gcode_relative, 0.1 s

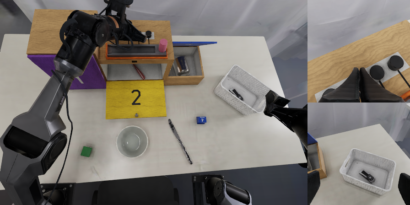R 251 -398 350, 77 -30 -57, -36 -93 -1, 97. L 549 16 272, 65 -34 -68, -46 -89 0, 0. Camera 150 -6 707, 29 -10 -95, -5 -99 9

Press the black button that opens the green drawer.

T1 G91 G1 X0.0 Y0.0 Z0.0 A0.0 B0.0 C0.0 S97.6
T2 G91 G1 X0.0 Y-6.6 Z-0.1 A-0.3 B-0.4 C-0.6 S0.0
